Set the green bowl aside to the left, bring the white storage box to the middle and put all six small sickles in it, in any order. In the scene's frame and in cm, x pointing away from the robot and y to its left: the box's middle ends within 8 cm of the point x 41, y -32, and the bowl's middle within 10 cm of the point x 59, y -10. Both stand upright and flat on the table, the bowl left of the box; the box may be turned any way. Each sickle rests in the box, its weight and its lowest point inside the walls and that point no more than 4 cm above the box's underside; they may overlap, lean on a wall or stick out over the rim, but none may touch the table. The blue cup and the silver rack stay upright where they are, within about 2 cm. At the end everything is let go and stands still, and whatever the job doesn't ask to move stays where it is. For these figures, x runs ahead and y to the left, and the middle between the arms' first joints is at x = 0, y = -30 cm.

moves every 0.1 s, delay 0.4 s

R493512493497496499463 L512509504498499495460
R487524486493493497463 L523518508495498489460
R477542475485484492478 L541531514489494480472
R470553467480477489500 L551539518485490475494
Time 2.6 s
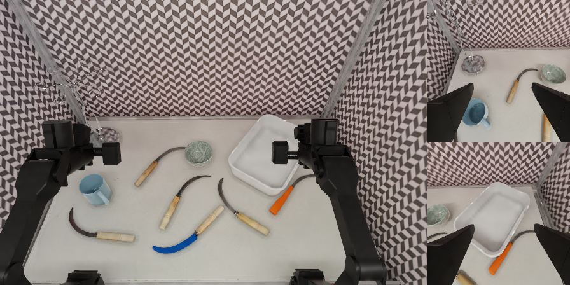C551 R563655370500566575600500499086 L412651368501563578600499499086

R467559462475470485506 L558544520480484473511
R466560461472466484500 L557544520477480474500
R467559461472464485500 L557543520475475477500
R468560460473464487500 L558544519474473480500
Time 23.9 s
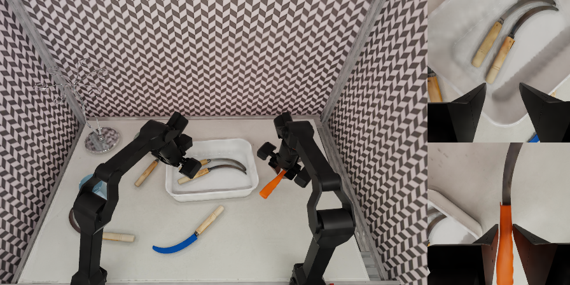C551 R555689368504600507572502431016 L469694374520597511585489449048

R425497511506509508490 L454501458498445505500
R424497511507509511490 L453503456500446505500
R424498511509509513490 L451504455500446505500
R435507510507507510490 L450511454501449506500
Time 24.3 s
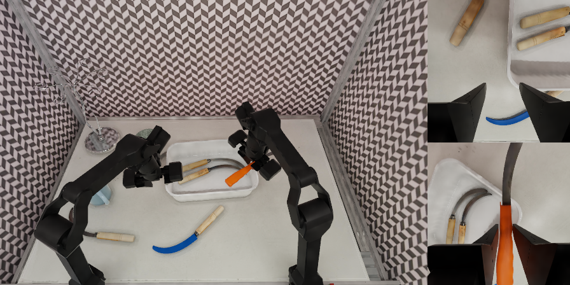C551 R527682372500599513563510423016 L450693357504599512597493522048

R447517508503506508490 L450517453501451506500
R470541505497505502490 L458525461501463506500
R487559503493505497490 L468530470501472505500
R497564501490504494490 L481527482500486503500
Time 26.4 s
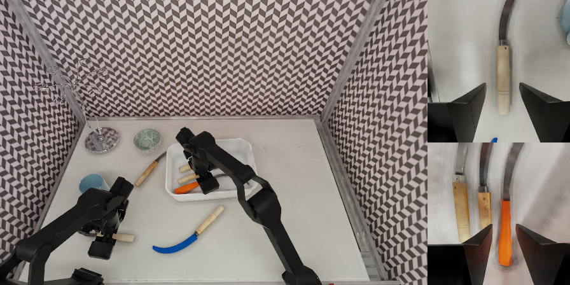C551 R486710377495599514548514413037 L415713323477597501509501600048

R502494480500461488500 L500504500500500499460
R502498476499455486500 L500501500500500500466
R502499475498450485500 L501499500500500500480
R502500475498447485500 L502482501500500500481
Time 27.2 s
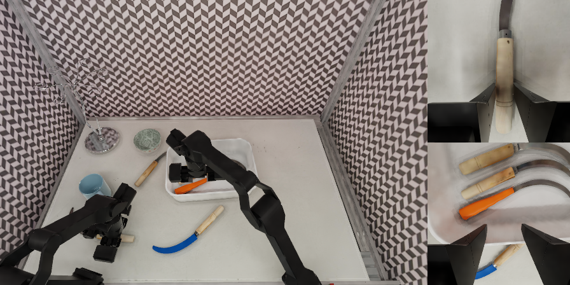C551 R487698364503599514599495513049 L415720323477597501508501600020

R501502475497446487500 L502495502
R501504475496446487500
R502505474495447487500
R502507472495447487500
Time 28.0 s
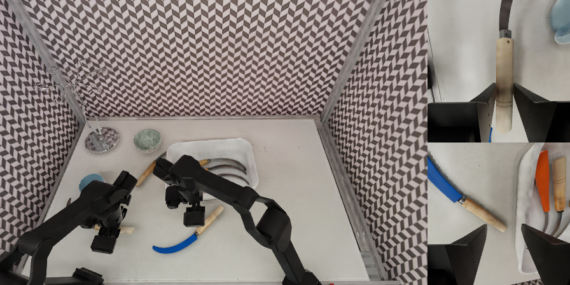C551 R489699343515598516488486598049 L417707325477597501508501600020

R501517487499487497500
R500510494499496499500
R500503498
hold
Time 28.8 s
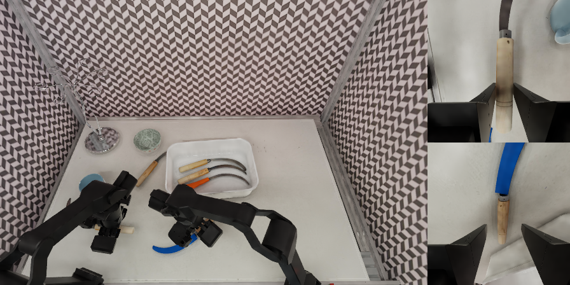C551 R490708330519596520426501567049 L417707325477597501508501600020

R498522500
R499529501
R499529501
R499522500
R500516500
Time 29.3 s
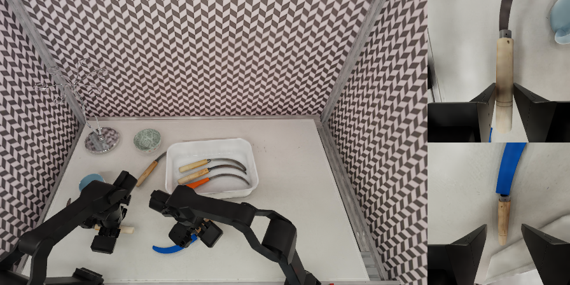C551 R490710330519596520426501567049 L417707325477597501508501600020

R500507500500500501460
R501504500500500501460
R500501500500500500464
R500499500500500500481
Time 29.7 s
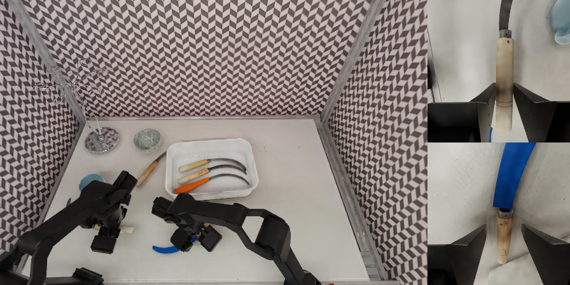C551 R489720331519596520426501567049 L417707326477597501508501600020

R501483502500500500482
R503467502500500500482
R506463506
R509469509
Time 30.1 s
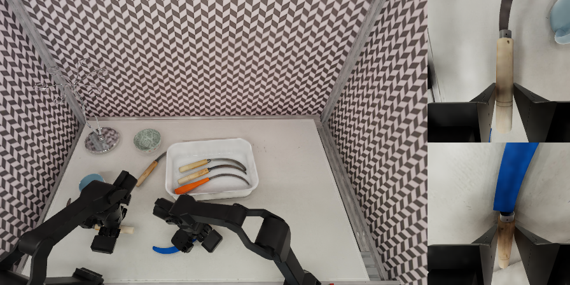C551 R490721330518596519426500567018 L417707326477597501508501600020

R506484506
R502494502
hold
hold
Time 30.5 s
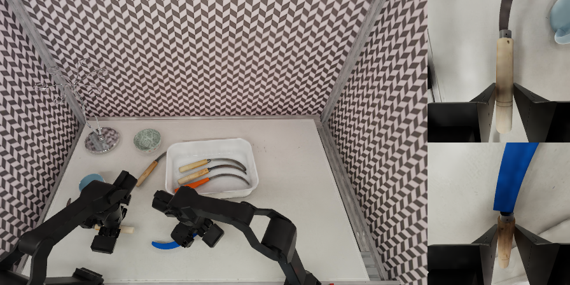C551 R491711332518596519426501567018 L417707326477597501508501600020

hold
hold
R505489495500502500490
R512478491500503500490
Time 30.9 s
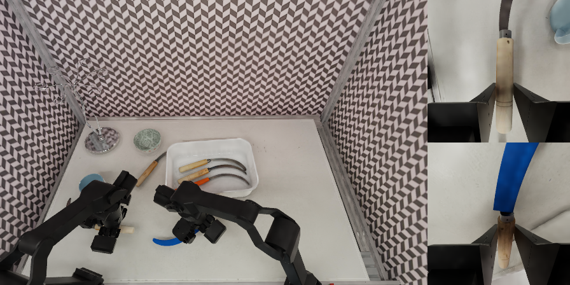C551 R492708333518596519426501567018 L417707326477597501508501600020

R519468493500504501490
R522465497499505500490
R519474520498508500490
R515485539498509499490
R512494558500511502490
R511497566502512504490
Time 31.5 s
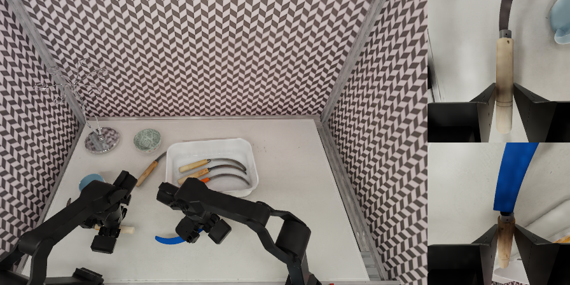C551 R497699331518597518429500570018 L417707326477597501508501600020

R510500567503512504490
R509501566503511504490
R506515548501508502490
R505529534498506501490
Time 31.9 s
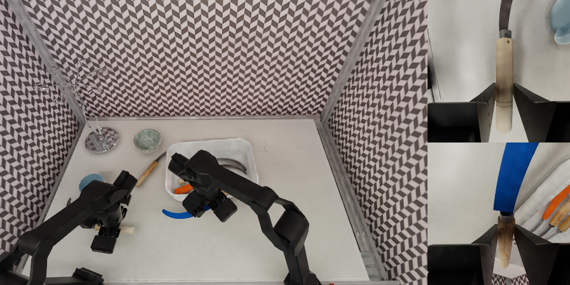C551 R503693348519597514439500579018 L417707326477597501508501600020

R501543516494504498490
R499547506492502496490
R500537500494501496490
R499526500497501498490
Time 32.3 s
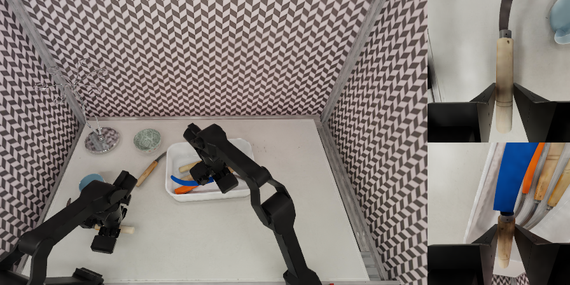C551 R506697370518597514451496587018 L417707326477597501508501600020

R500512500499500500516
R500505500500500500516
R500501500500500500515
hold
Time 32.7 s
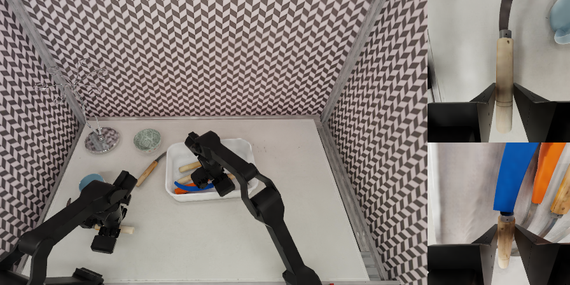C551 R506713373522597505454506589018 L417707326477597501508501600020

hold
hold
hold
R500487500 L501485501
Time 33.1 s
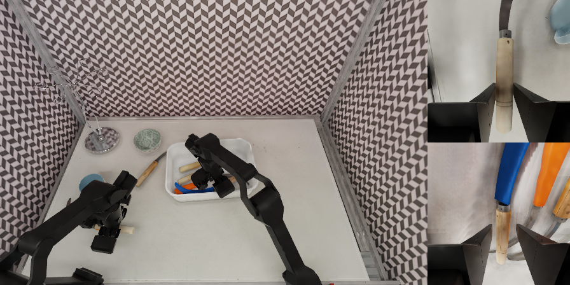C551 R506715373522597505454505589033 L417707326477597501508501600020

R500473501502500501500 L501470501
R507457499505507505536 L509453509501503499490
R514450496507514508536 L517444517501507499490
R534458489508524511522 L526452527500524497490
R550470482508529513500 L532466533497538495490
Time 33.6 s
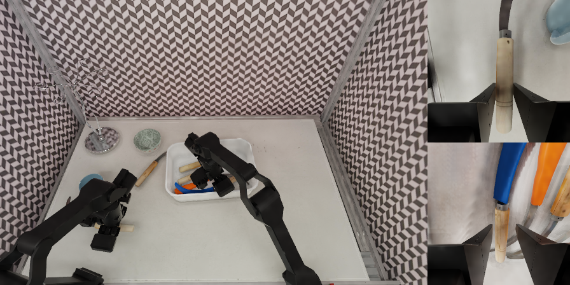C551 R506713373522597505454505589033 L418704326477597501508501600020

R560478478509534516500 L534482535496546495490
R561478478511536518500 L532491533497547495490
R562478477512536517500 L530497530498548496490
R562479478511535516500 L530498530499548496490
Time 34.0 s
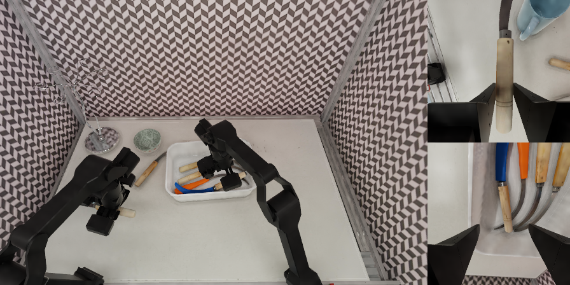C551 R515695370513599511476492597070 L425685334481598505529501596020

R555481480510527512500 L528499528501547496490
R548484482508521509500 L527499528501547496490
R533488487505512504500 L527499528502547497490
R523491492503508502500 L528499527504547497490
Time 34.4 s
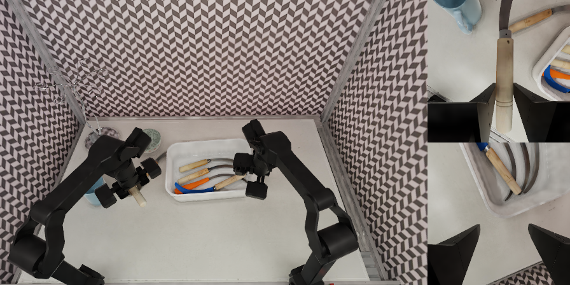C551 R539686361499597524529477593069 L438681347493599509582500558020

R510496496501503501500 L528499528506547497490
R503499499 L528499529506547497490
L530500531507547497490
L532500532509547497490
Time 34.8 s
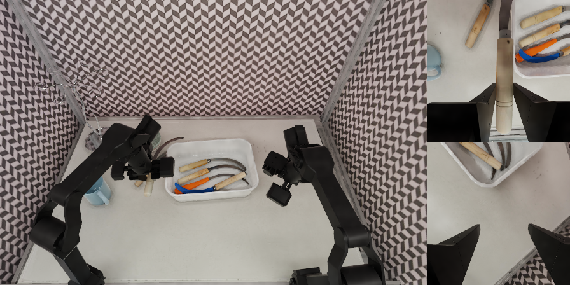C551 R556680355497594534554473580069 L448681359506599510600495496020

L535509535511546497490
L538517538513545496490
L533538534508528497490
L527553528503512499490
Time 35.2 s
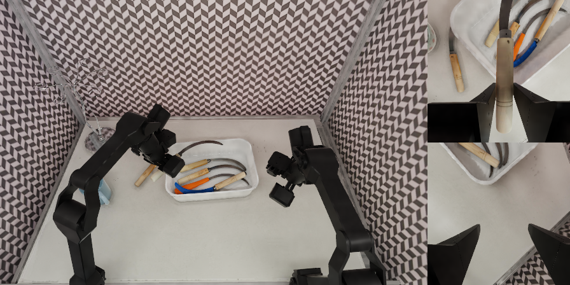C551 R558679355497594534556473578069 L460682371518598510576493435020

L516559516
L507557507499501500490
L502541502
L500529501
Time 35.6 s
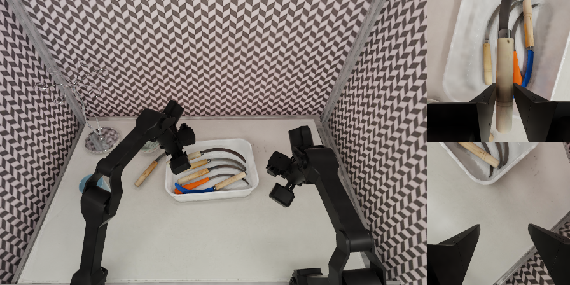C551 R558679355497594534556473578069 L473693384528595511535500406020

L500513500500500500515
L500506500500500500515
L500501500500500500514
hold
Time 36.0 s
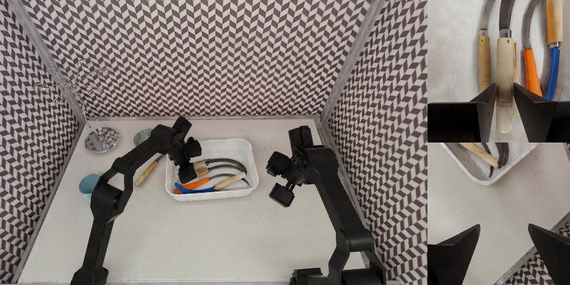C551 R558679355497594534556473578069 L475713387528596509535499406020

hold
hold
hold
hold
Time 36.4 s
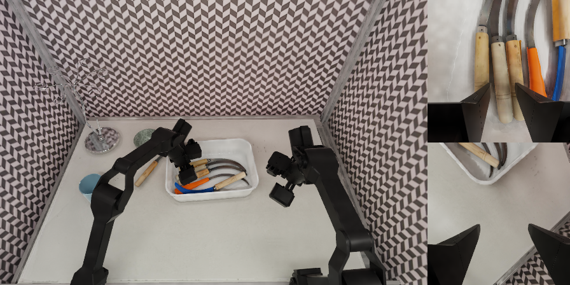C551 R558679355497594534556473578069 L475715387528596510535499406034

L500485500
L499470499500499501500
L485453499499491501518
L472445497498483501518
L448458497497474501507
L434475496497470502500
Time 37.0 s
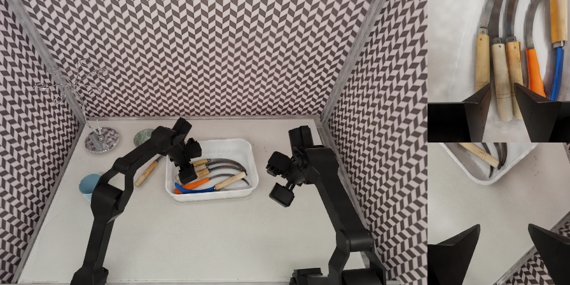C551 R558679355497594534556473578069 L475712387528596509535499406032

L424499495497468503500
L424510495498468503500
L438525496499475502500
L451534497499481502500
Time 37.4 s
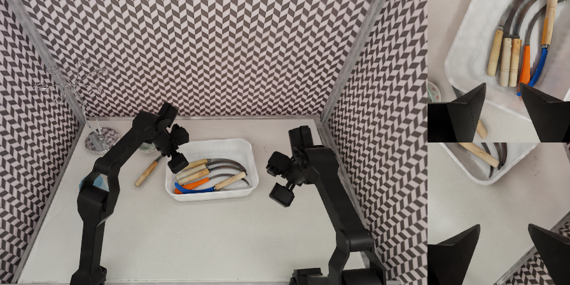C551 R558679355497594534556473578069 L461694386523596513557497418049

L471532498500490502500
L483524499500496501500
L495511500
L499504499
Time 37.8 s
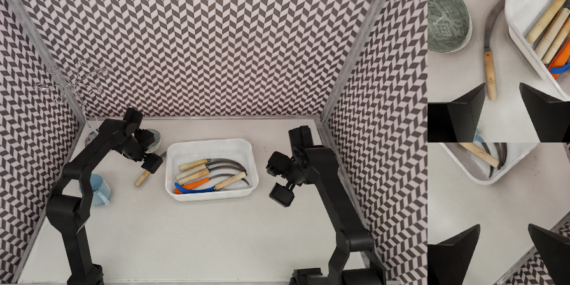C551 R558679355497594534556473578069 L434699384513598518585498447049

hold
hold
hold
hold
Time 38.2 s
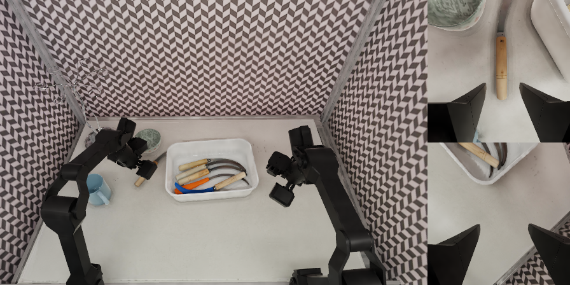C551 R558679355497594534556473578069 L428707383511598518588499452049

L500511501
L500523501
L500528500
L500527500
L500521501
L500515500
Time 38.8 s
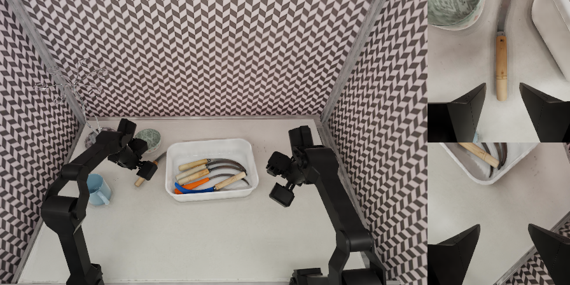C551 R558679355497594534556473578069 L428710383511598519588499452049

L500508500500500500460
L500504499500500500460
L500501500500500500466
L500500500500500500482
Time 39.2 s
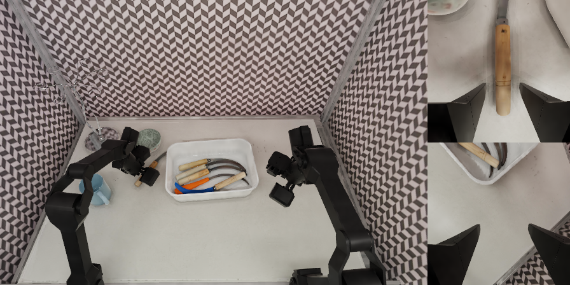C551 R558679355497594534556473578069 L428719383511598518588499452049

L502483500500500500482
L504467499500500500482
L508463500
L512469500
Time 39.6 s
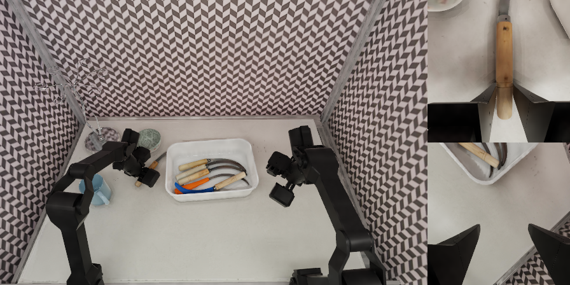C551 R558679355497594534556473578069 L428721383511598519588500452019

L508483501
L503493501
hold
hold
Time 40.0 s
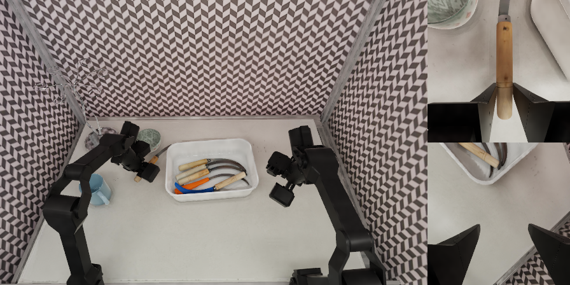C551 R558679355497594534556473578069 L430710383511598518588499452019

hold
hold
L500486500
L500472500
